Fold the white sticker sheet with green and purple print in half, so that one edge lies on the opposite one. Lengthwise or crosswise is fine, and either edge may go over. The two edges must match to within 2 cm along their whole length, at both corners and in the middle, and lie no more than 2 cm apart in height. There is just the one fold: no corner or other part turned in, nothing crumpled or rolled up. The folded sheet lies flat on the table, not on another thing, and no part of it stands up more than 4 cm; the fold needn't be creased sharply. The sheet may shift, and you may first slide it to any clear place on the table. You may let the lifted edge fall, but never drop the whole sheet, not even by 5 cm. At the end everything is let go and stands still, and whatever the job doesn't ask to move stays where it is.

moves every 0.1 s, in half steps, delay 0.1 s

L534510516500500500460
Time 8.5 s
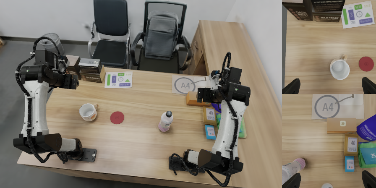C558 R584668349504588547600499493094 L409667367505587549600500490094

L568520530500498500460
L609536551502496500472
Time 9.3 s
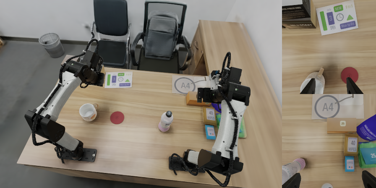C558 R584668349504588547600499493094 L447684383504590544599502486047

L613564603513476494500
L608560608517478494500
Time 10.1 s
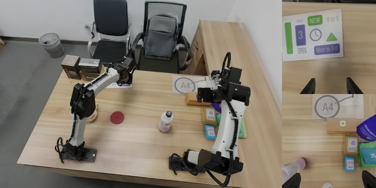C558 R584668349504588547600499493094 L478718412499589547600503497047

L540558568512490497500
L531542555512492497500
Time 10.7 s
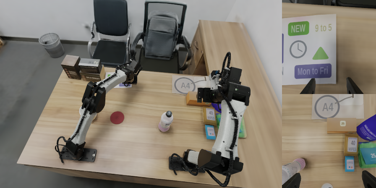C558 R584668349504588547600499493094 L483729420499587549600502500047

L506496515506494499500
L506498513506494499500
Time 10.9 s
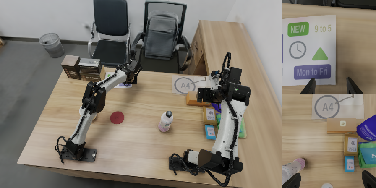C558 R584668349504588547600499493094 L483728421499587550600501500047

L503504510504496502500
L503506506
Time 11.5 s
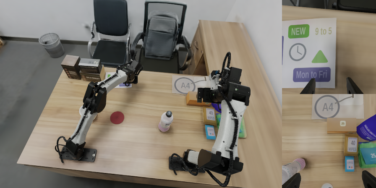C558 R584668349504588547600499493094 L483729422497586551600502502047

hold
hold
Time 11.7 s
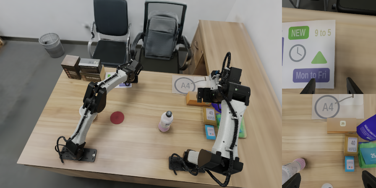C558 R584668349504588547600499493094 L484728422498586552600501502047

hold
hold
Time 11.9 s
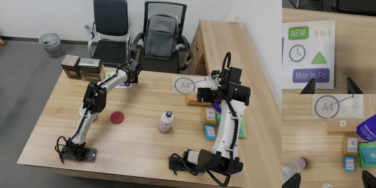C558 R584668349504588547600499493094 L484728422498585552600501502047

hold
L498502498
L498502498
L502516514
L503528528
L504532536
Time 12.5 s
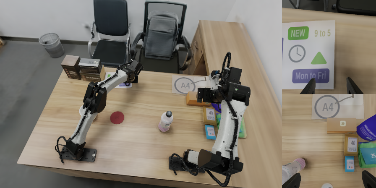C558 R584668349504588547600499493094 L484729423498585552600501502047

L499534528
L494528519498504500500
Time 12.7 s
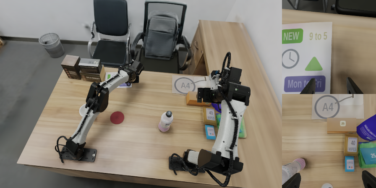C558 R584668349504588547600499493094 L486733426498585552600501502047

L492518515
L492514517
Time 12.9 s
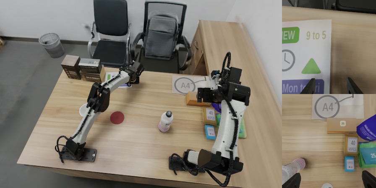C558 R584668349504588547600499493094 L486735426498586552600501502047

L492514515
L491522511
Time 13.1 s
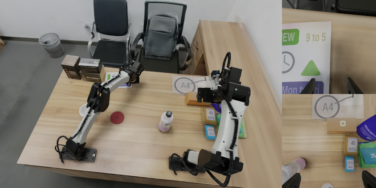C558 R584668349504588547600499493094 L486735427498585553600501503047

L491524509
L491526509
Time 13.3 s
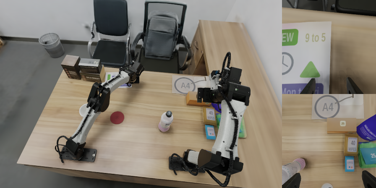C558 R584668349504588547600499493094 L486736427498585553600501503047

L489528507
L488528503494504503500
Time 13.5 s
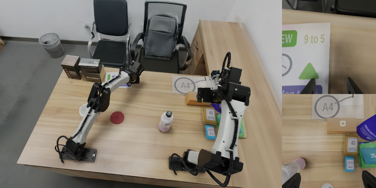C558 R584668349504588547600499493094 L487736428499584554600500503047

L486526502494504503500
L486522502494504503500
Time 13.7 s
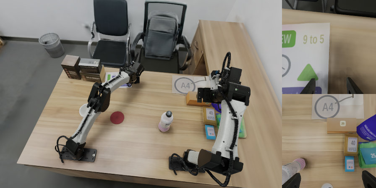C558 R584668349504588547600499493094 L487737428499584553600500503047

L486518502494504503500
L486518502494504503500
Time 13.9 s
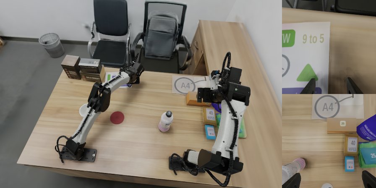C558 R584668349504588547600499493094 L487737428498585553600500502047

L488516501
L494514499
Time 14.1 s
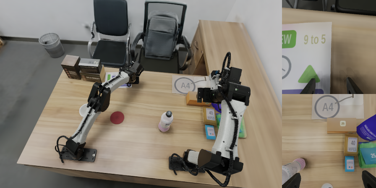C558 R584668349504588547600499493094 L485739429498585552600501502047

L500508496
L503502496
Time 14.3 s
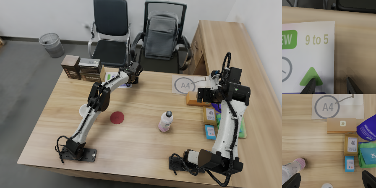C558 R584668349504588547600499493094 L485739429498586552600501501047

L503500496
L502500496
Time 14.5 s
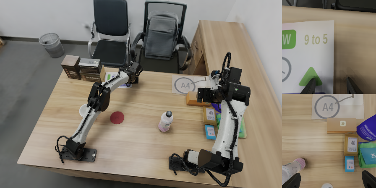C558 R584668349504588547600499493094 L485739429499586552600501501047

hold
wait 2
L502500498500500500460
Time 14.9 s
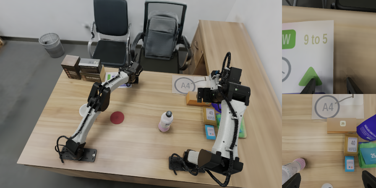C558 R584668349504588547600499493094 L485739429499586552600501501047

L500500498500500500460
L500500498500498500473
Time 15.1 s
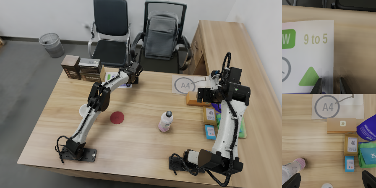C558 R584668349504588547600499493094 L485740429498586551600501501018

L500496500500498500492
L500496500500498500492
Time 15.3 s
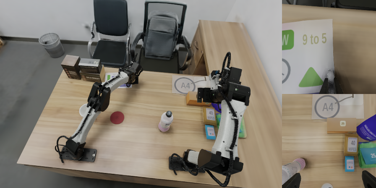C558 R584668349504588547600499493094 L485740429498586551600501501008

L498496500500498500492
L529496492501500490492
L559494485502500482492
L563494484502498480492
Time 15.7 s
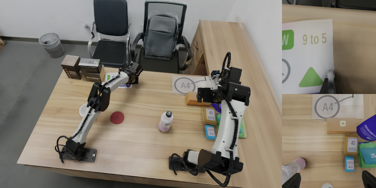C558 R584668349504588547600499493094 L485740428499586551600501501008

L586492480500500470492
L602490476501500462492
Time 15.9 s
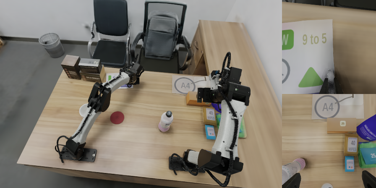C558 R584668349504588547600499493094 L488740427501586551600498502008

L602488480501500460492
L608486479503500455492
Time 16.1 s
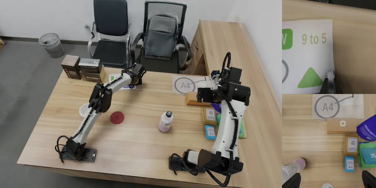C558 R584668349504588547600499493094 L494740425507586551600491501008

L608482479502498451492
L589482487503496455492
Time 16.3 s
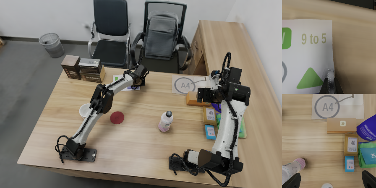C558 R584668349504588547600499493094 L502739423515585551598483501008

L568458492502496453492
L555434491502498451492
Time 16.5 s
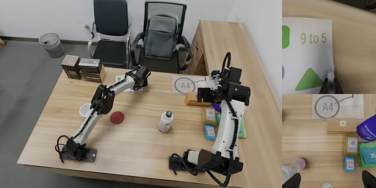C558 R584668349504588547600499493094 L506740422520583552597475502008

L535404490501502456492
L519374494501504462492
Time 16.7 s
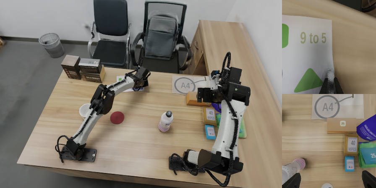C558 R584668349504588547600499493094 L509739421528582551594466504008

L498350502506502469492
L477332509509500475492
